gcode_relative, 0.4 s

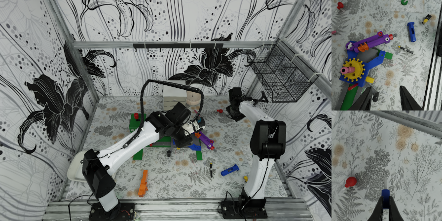R 482 -377 106, 35 -36 -87, -89 -42 -18, 11. L 243 -47 240, 16 -54 -83, -96 -28 0, 40. Camera -125 60 884, 64 -1 -77, -1 -100 0

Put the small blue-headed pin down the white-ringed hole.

T1 G91 G1 X-78.9 Y75.9 Z23.9 A20.9 B9.2 C-1.1 S0.0
T2 G91 G1 X0.0 Y0.0 Z0.0 A0.0 B0.0 C0.0 S38.3
